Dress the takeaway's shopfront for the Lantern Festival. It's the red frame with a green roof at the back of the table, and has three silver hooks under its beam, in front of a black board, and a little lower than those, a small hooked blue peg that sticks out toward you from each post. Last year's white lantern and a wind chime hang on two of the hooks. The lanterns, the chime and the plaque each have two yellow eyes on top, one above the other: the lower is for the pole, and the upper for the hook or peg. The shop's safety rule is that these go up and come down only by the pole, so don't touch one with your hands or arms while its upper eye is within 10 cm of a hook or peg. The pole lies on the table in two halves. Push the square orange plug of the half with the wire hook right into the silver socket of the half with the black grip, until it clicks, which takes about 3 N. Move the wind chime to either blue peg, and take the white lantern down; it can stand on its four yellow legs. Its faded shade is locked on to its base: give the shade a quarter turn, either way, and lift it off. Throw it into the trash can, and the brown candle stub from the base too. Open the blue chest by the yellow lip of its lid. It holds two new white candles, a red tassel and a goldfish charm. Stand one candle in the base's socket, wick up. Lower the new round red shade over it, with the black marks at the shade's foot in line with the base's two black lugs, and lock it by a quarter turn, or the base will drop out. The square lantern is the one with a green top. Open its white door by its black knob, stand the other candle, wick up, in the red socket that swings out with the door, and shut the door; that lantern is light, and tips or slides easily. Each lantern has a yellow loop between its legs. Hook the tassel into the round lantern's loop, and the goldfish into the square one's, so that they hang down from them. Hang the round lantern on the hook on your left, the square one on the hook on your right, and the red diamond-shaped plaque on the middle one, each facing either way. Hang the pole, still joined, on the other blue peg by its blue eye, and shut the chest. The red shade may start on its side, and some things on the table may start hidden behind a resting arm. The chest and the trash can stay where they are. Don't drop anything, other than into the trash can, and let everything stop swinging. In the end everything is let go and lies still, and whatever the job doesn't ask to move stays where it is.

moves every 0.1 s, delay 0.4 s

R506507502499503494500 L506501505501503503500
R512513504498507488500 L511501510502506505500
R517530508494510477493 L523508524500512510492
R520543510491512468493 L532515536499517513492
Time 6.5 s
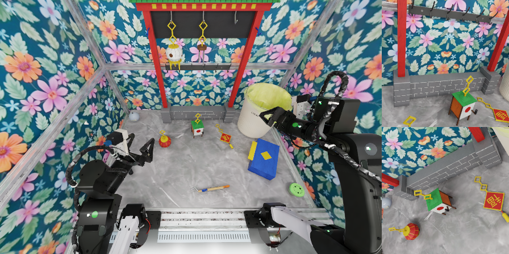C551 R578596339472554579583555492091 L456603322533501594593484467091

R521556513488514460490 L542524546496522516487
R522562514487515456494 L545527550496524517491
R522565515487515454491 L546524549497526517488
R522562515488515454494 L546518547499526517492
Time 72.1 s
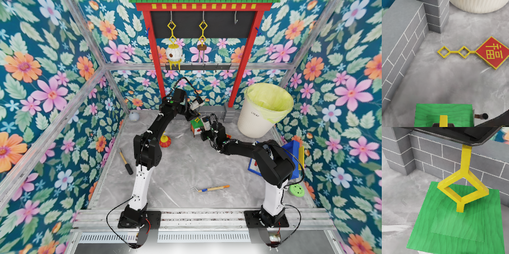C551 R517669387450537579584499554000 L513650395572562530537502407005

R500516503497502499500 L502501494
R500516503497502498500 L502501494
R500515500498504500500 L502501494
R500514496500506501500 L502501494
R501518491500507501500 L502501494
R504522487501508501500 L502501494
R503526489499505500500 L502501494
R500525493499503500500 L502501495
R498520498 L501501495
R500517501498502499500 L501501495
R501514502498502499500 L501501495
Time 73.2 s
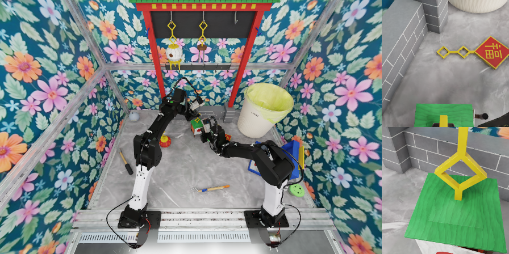C551 R518672385454536581587499549000 L513650395573562530536502407005

R501512502498502499500 L501501495
R499509505 L501501495
R498507507 L501501495
R497504508 L501501495
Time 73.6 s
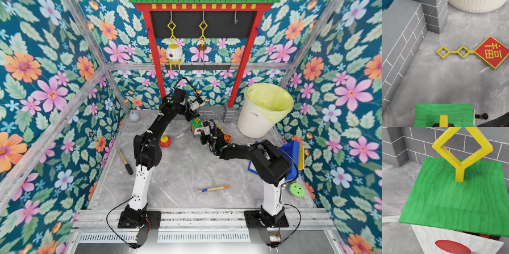C551 R518676385455536582588499548000 L513650395573562530536503407005

R497504508 L501501495
R498507505 L501502495
R500509503497501499500 L501501495
R501511501497501499500 L501501495
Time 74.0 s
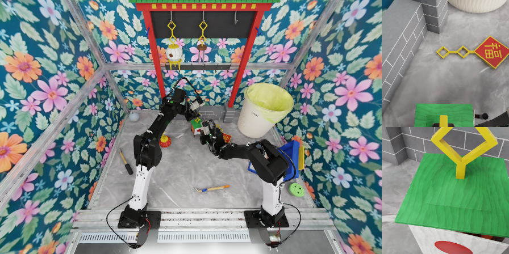C551 R518677386455536582588499548000 L513650395573562530536503407005

R501511501497501499500 L501502495
R501510501497501499500 L501501495
R501511501497501499500 L501501495
R501510501497501499500 L501502495
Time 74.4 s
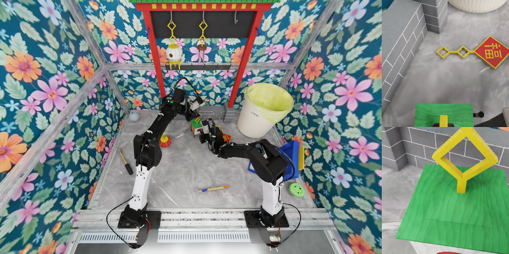C551 R517676387455535582588499548000 L513650395573562530536503407005

R500510501 L501502495
R501509501 L501501495
R501507501 L501501495
R501507501 L502501495
R501506501 L501501495
R501504501 L501502495
R501503501 L501501495
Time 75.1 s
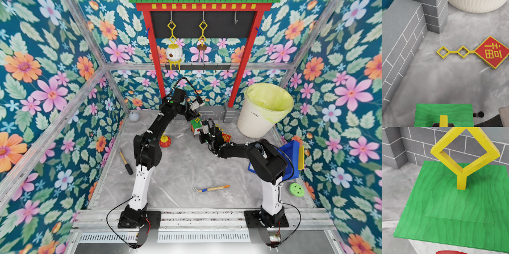C551 R517677387455536582588500548000 L513650395573562530536503407005

R501502501 L501501495
L501501495
L501501495
R501498501 L501501495
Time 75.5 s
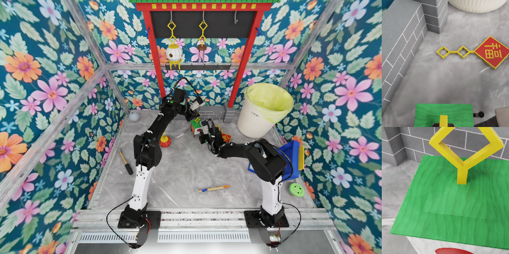C551 R517678387455537581588500548000 L513650395573562530536503407005

R501498501 L501501495
R501498501 L501502495
R501498501 L501501495
R501498501 L501502495
R501498501 L501502495
R501498501 L501501495
R501496493 L501501495
R502493485502501500500 L501501495
R511494471499503500500 L501501495
R517493458497504501500 L501502495
R520490450490512504514 L501502495498501500530
R520491446484519507509 L501501495498501500530
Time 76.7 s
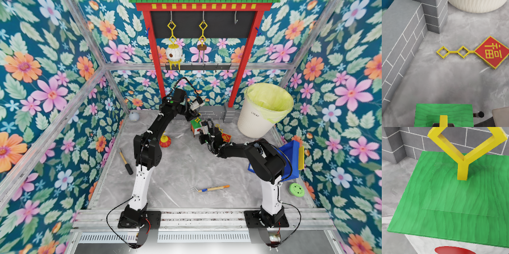C551 R517679387456538581588500548000 L513650395573562530536503407005

R523498435475530508518 L502497498501501499522
R530509424466538508510 L503475509510501496500
R533512417462543509521 L503460515515500494500
R536512413460545509515 L503458516516500494500
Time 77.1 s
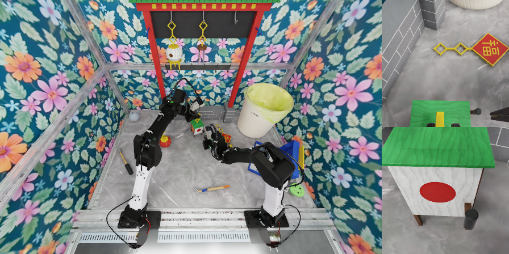C551 R524681377464545582592502539006 L513654392571565525536497407023

R534506415460546509523 L496455512514501494500
R533501414460546509515 L488455505512501495500
R531500413460546509522 L476450504511499495500
R530499410459545509515 L468449503510496495500
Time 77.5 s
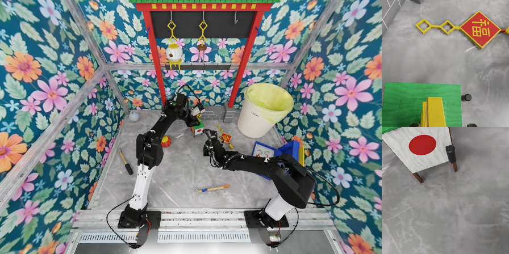C551 R528680357484565574598519505029 L513660389569570519535490407034

R527499410458543510522 L462462497508486494500
R524497412459542510515 L460477490506476493500
R521495422463537509518 L454494476502466493505
R518494431467532508511 L449496475504458493505
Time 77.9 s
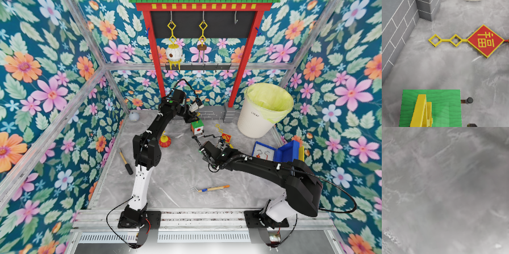C551 R533678337501586551587524457058 L510650391571565527536499407034

R515493448476522506509 L442500472504454493506
R513494462484513504500 L438503471503452494500
R512496473490507501500 L436507471502452495505
R513499478492503499500 L435511470501453496500
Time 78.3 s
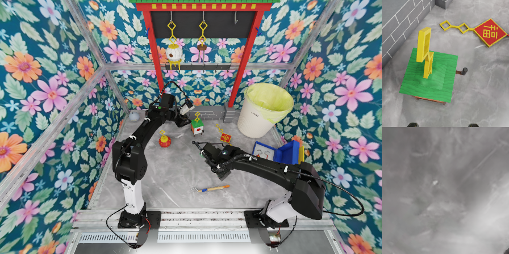C551 R537679318503598518560512421083 L496648380565565539555496416037

R513500480493501498500 L434516469500455497500
R513500481493500497500 L433520468500456498500
R513500482494499497500 L432522467499457500500
R513500483494499497500 L432524466499459501500
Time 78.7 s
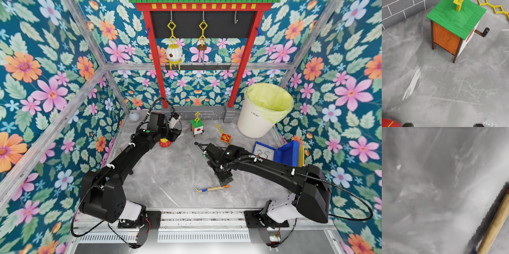C551 R537677311498600506547507412089 L479653363544566560584493446044

R511500485495499498500 L431525466498460501500
R507499490497499499500 L431529464497461502500
R504500495 L432532463496463502500
R501501498 L433533462495464503500
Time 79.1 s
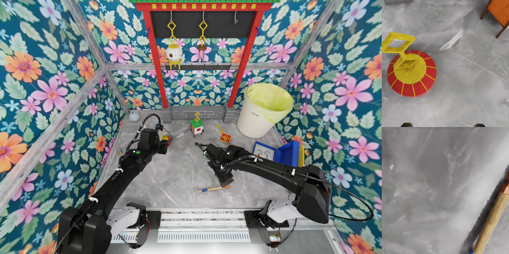C551 R538677310499600504546504411089 L461659349519568571598492482044

L433532462495465503500
L434531462495466503500
L438530463496468503500
L442529465496470503500
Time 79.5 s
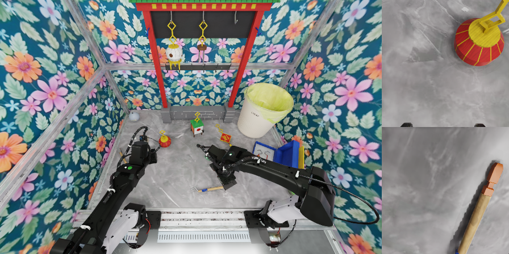C551 R541676307500600500546500411089 L442667337493571571598493517044

L456523473497477503500
L468517480497483502500
L482508491500490502500
L488504496501493502500
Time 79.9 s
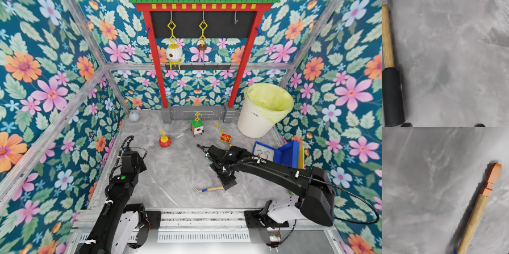C551 R541677306500600500546500411089 L423676325470574561588496548044

L492503498501495502500
L492502499501495502500
L492502499501495502500
L492502499501495502500
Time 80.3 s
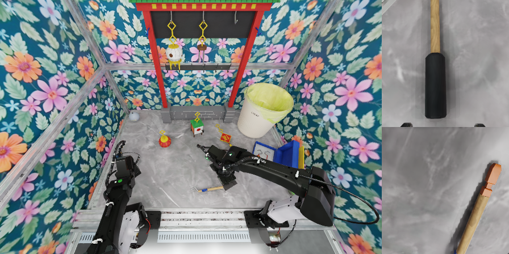C551 R541677306500600500546500411089 L415681319461576552580499560044

L494502499501496502500
L496502500501497501500
L498500500
L499500501
hold
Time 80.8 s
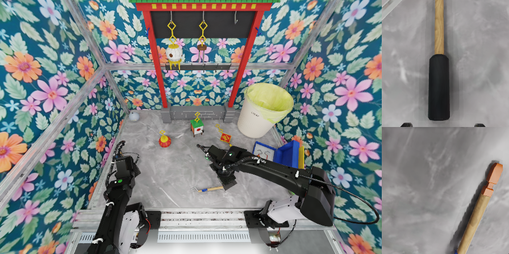C551 R540677306500600500547500411089 L414681319459575552578499562044

hold
hold
hold
R496506501501500501500 L496501509503502501500
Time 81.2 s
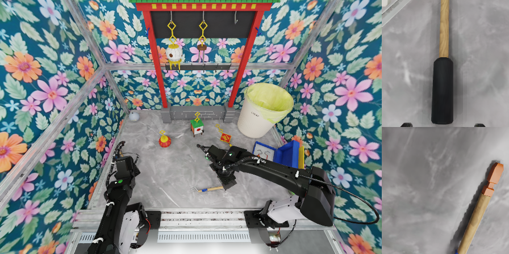C551 R540677307500600500547501411089 L413681319457574552577499564044

R492513503502500502500 L492502519506503502500
R496526499501500501500 L488511525506503502500
R500533497500500499500 L488515527505504502500
R501530496499500498500 L491511524505505501500
R498526499 L493509521505505501500
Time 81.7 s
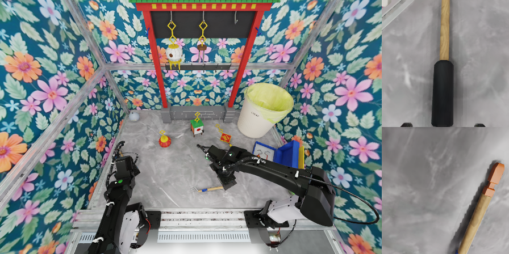C551 R540677307499600501547501411089 L412681320456573552576499565044

R494522501 L494505520506504501500
R495519501 L497506516504504500500
R495517501 L498508512502504500500
R496515502 L498506511502504500500
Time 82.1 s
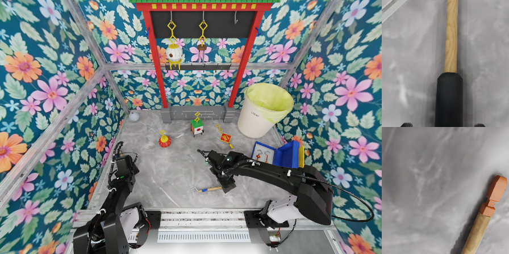C551 R542686305501600499547499412089 L407689324456574550575500566044

R496514501 L498507510501504500500
R497511500 L500504508501504500500
R497510500 L502504507501504499500
R498509500 L502505506500503499500
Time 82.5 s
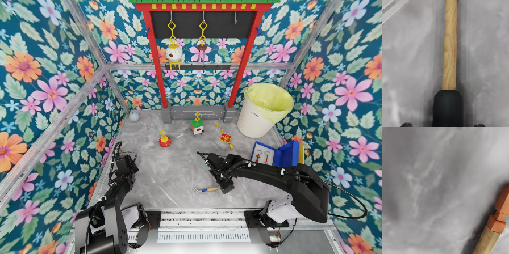C551 R541691305500600500547500412089 L405692327455573552575500566044

R499510500 L502508504499503498500
R499511499 L502510503498503498500
R499509500 L502506503499503499500
R499506500 L503503504500503499500
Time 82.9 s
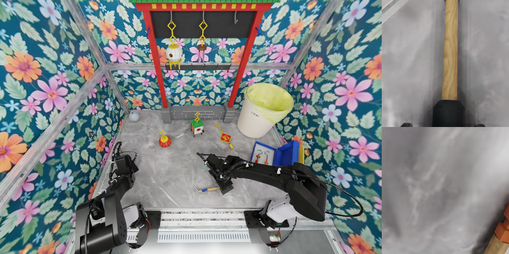C551 R541694305500600501547501412089 L404694328455573552576500565044

R499504500 L503501504500503499500
R500504499 L503500503500503499500
R500504499 L504501503500503499500
R500504499 L504501503500503499500
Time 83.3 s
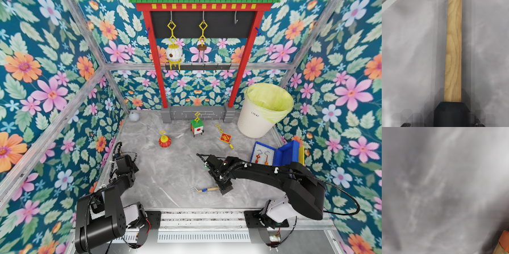C551 R541696305500600501547501412089 L404697328456574550575500566044

R500503499 L503501503500503499500
L503500502
L502500502
hold
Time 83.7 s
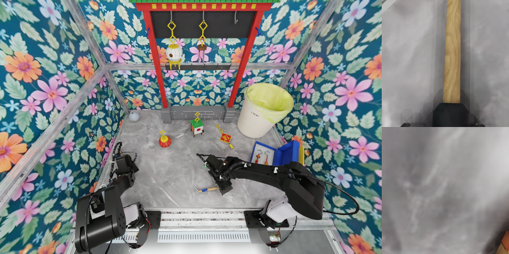C551 R541696305500600501547501412089 L404697328456574551576500566044

hold
R500500500500500500480 L500499501500500500460
R500500500500500500480 L500499501500500500460
R500500500500500500489 L499499500500500500476
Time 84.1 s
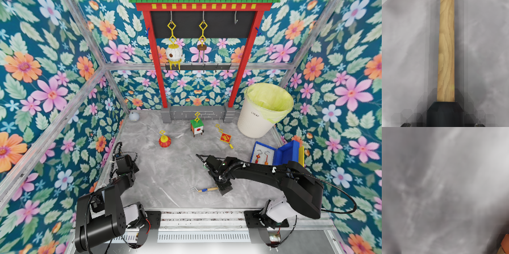C551 R541697305501600500547500412089 L404697328458575551577500564044

L499499500500500500478
L499499500500500500478
L499499500500500500478
R500500500500500500482
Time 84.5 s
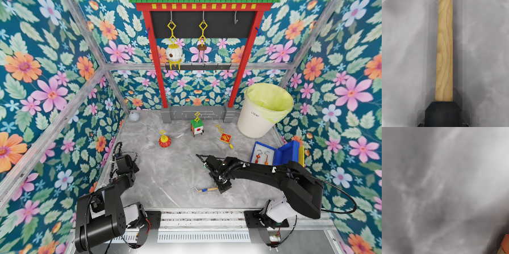C551 R541697305501600500546500411070 L405697328458575552577500564024

R500500500500500500482
R500500500500500500489
hold
hold
hold
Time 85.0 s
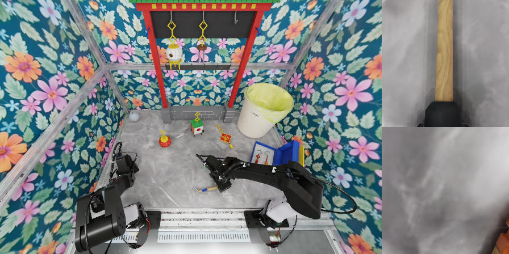C551 R541697305501600500546500411057 L405697328458575552577500563024

R500500500500500500482
R500500500500500500482
R500500500500500500489
hold
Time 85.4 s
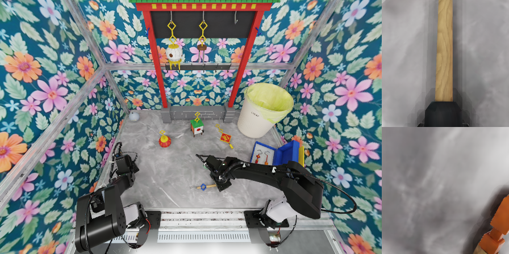C551 R541697305501600500546500411052 L404697328458575552577499563024

hold
hold
R500500500500500500482
R500500500500500500482
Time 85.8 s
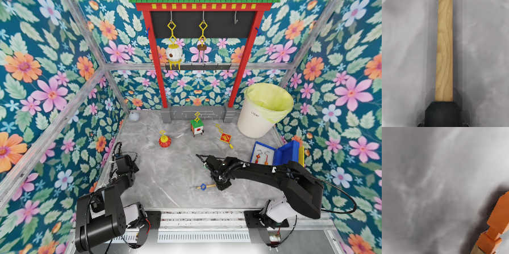C551 R541697305501600500546500411034 L404697329458575552577500563024

R500500500500500500490
hold
hold
hold
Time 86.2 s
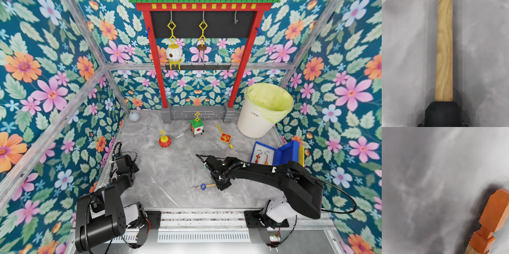C551 R541697305501600500546500411021 L404697329458575551577500563024

R500500500500500500483
R500500500500500500483
R500500500500500500489
R500500500499500500489
